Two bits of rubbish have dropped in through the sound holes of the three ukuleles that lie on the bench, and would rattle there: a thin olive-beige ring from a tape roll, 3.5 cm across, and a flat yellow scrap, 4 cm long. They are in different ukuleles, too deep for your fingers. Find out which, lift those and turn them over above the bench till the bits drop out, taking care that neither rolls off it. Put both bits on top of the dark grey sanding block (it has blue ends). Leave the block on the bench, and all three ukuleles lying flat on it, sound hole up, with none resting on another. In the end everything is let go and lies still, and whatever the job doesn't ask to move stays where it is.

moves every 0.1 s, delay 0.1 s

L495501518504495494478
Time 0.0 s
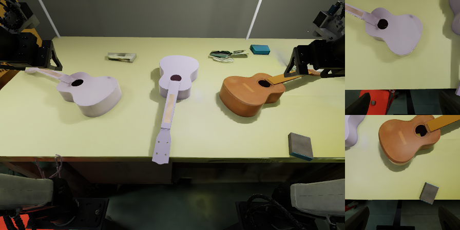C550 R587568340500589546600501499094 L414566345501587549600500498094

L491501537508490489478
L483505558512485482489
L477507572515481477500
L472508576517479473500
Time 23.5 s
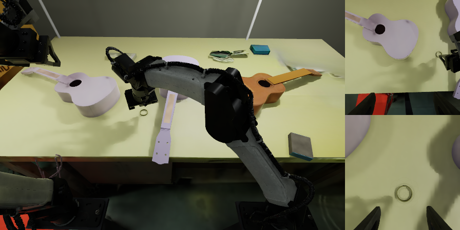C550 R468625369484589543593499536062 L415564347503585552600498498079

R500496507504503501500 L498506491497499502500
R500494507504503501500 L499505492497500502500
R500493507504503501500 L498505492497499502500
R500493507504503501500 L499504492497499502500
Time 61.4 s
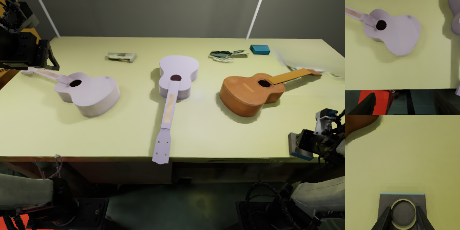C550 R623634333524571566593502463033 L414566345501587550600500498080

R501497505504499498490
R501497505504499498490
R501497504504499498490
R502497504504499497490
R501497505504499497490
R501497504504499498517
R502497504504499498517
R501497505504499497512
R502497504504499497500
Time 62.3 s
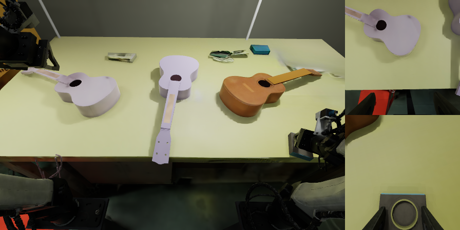C550 R622634333524571566593502463048 L414566345501587550600500498080

R502497504504499497500
R502497504504499497500
R511477512508500493500
R521457519511500488500
R528443525513500486500
R534429530514501484500
R537430536515503491523
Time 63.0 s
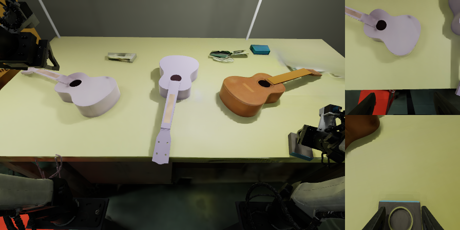C550 R626628336528567569593499463048 L414566345501587550600500498080

R535438538514506501523
R531446548517507513512
R525454556520507523500
R520460560523507530500
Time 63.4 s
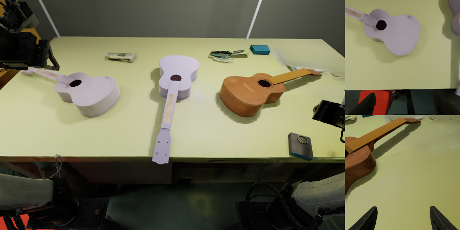C550 R639610348533557575590505457071 L414566345501587550600500498080

R515461563526506533500
R512464564526504536500
R512466565527503537500
R511468567527502538500
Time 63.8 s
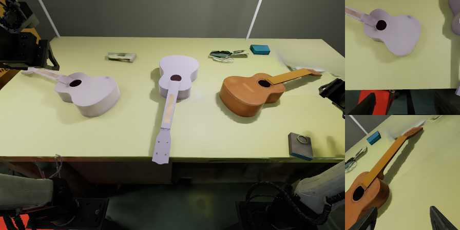C550 R646605365522552583577543452071 L414566345501587550600500498080

R509470567527501539500
R506476567524499540500
R504481566523497540500
R500491564520495540500
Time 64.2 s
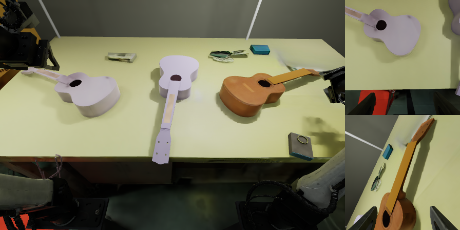C550 R651605384508542590547578459071 L414566345501587550600500498080

R496500561518494539500
R492511554515493533500
R489518548513493526500
R488516537511494514500
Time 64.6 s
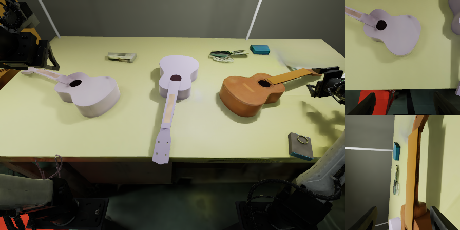C550 R652614400492533594511594468071 L414566345501587550600500498080

R489511529511495505500
R492499522511496498500
R495491519511497494500
R498488512510498493500
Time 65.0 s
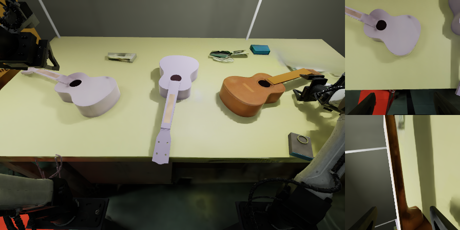C550 R649626406487530594498595469071 L414566345501587550600500498080

R499491507508498493500
R499491506507498494500
R499494505506498495500
R499495505505498495500
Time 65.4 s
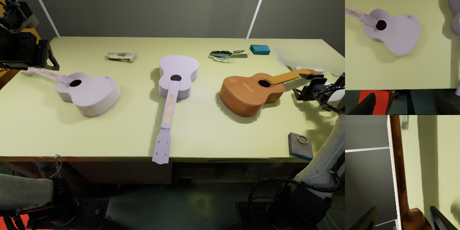C550 R649625407487528595500596472071 L414566345501587550600500498080

R499495505505498495500
R499495505505498495500
R498494505505498495500
R498495505505498495500
R499495505505498495500
R498495504505498495500
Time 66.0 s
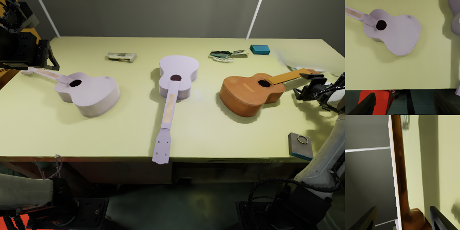C550 R649625407487528595500596472071 L414566345501587550600500498080

R498495504505498496500
R498495504505498496500
R498496504504498496500
R498497504504498496500
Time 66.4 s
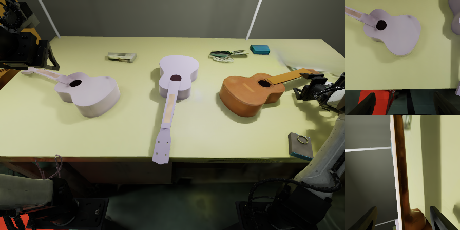C550 R649624407487527596501596473071 L414566345501587550600500498080

R498497504504498496500
R498497504504498496500
R498497504504498496500
R498496504504498496500
R498496504504498496500
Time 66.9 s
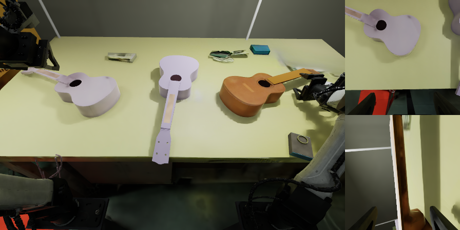C550 R650625407487527596501596473071 L414566345501587550600500498080

R498496503503498497500
R497495503503498497500
R497495503503498497500
R488495508505495497500
R478495513507492497500
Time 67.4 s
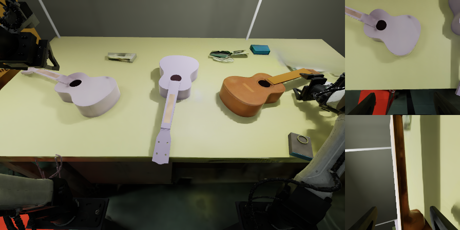C550 R650625407487526596501596474071 L414566345501587550600500498080

R478493523508494497500
R482491531507497496500
R486492534505499497500
R491493534504501498500
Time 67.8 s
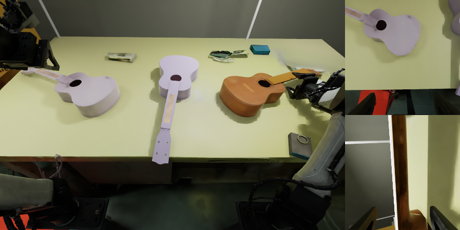C550 R643626413482523596504597477071 L414566345501587550600500498080

R494496531503503499500
R495501528502503500500
R496503522501503500500
R498501518501503500500
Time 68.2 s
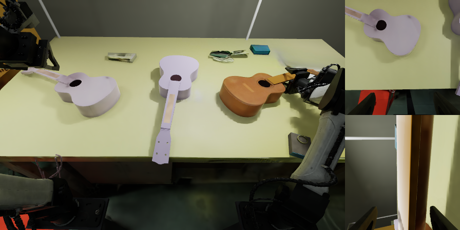C550 R639626422481521596506598480071 L414566345501587550600500498080

R504499510498505500500
R510499505496507499500
R510499503496506500460
R508497503498505499460
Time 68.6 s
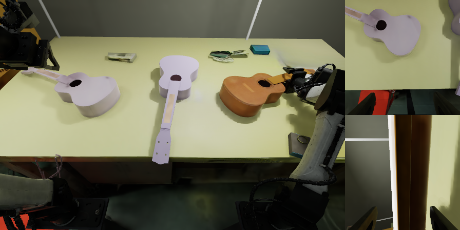C550 R639629424483524596504597477053 L414566345501587550600500498080

R507493503499503499460
R506491503500503498467
R505494502500503499475
R505497501499503500477
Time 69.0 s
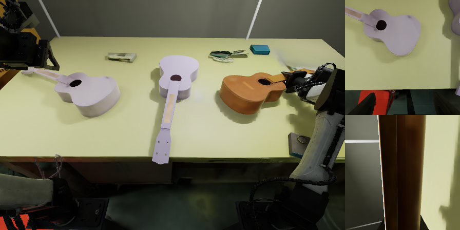C550 R640628424484523596505597477024 L414566345501587550600500498080

R505497501499503500477
R505497501499503500477
R505497501499503500490
R505497501499503500490
R505497501499503500490
R505497501499503500490
R505497501499503500490
R504497501
R504497501
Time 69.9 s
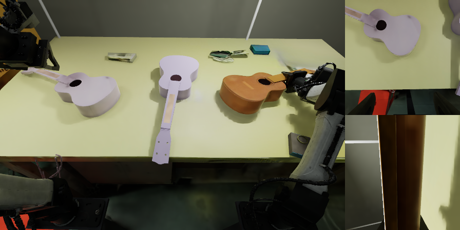C550 R640628424484523596505597477024 L414566345501587550600500498080

R502497500
R502497500
R501497500
R501497500
R502497500
R501498500
R501497500
R501498500
R501498500
R501497500
R504474500502501501490
R506450500504502502490
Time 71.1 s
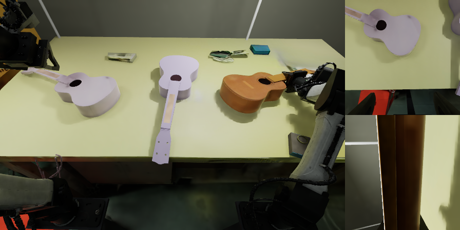C550 R641628424485524596504597476024 L414566345501587550600500498080

R506414501508501502490
R503378503513499502490
R491360507516497497478
R479355508518495492481
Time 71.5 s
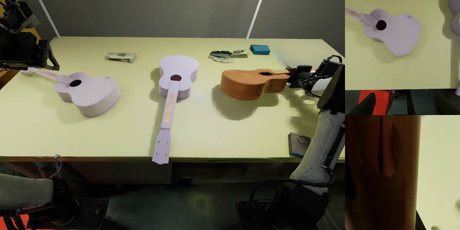C550 R643618425489525596502597475020 L414566345501587550600500498080

R464366510517494486481
R455380513515494481481
R445390514514495476490
R442392511514496474490
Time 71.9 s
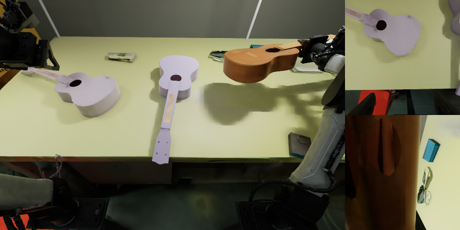C550 R636584431492516598520597486020 L414566345501587550600500498080

R443388501515498472490
R446380493517499470490
R446375484518500467490
R445372479519499465490
